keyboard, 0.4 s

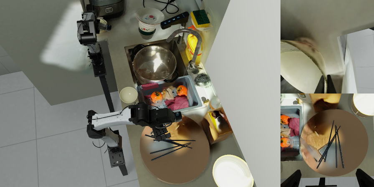R 104 1129 389, 46 88 10, 23 -1 -97, 95. L -331 1374 1210, 4 94 33, -11 33 -94, 6. Camera 1440, -1 89 45, 100 1 0

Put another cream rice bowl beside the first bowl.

L> d50 r32 s19 i1 e1 j1 x6
